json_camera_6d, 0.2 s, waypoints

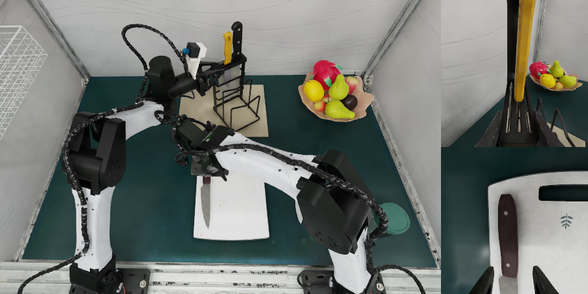R -35 65 717, -9 25 97, 100 3 8, 41. L -8 -242 726, 85 -46 24, 52 73 -44, 32. Camera 712, -3 -50 -87
{"right": {"position": [-0.035, 0.065, 0.717], "rotation": [0.012, -0.968, 0.250, 0.996, 0.033, 0.080], "gripper": 0.041}, "left": {"position": [-0.008, -0.242, 0.726], "rotation": [-0.029, -0.504, -0.863, 0.518, 0.731, -0.445], "gripper": 0.032}}

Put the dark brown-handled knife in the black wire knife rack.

{"right": {"position": [-0.038, 0.071, 0.719], "rotation": [0.018, -0.963, 0.270, 0.996, 0.042, 0.083], "gripper": 0.042}, "left": {"position": [-0.007, -0.242, 0.726], "rotation": [-0.026, -0.509, -0.860, 0.518, 0.729, -0.447], "gripper": 0.000}}
